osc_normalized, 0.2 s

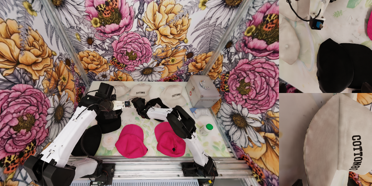R 475 45 44, 85 3 -53, 53 -5 85, 57. L 305 207 226, 47 -14 -87, -88 -10 -46, 92. Camera -60 58 795, 64 -1 -76, -1 -100 0

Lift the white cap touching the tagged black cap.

[0.076, 0.007, -0.032, 0.007, 0.002, 0.001, -0.22, 0.000, 0.000, 0.000, 0.000, 0.000, 0.000, -0.99]
